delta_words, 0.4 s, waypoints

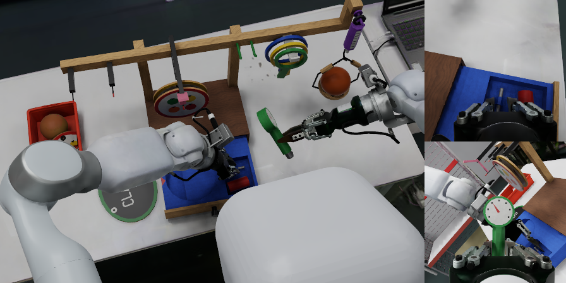R 159 1078 533, -91 37 -19, 14 69 71, 22. L 62 1274 542, 44 88 19, 41 -1 -91, 23. Camera 1314, 0 90 44, 100 0 0

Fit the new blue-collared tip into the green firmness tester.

R right 0 cw 1 close 22 L left 4 down 2 away 1 tipaway 1 cw 8 tipright 3 close 4
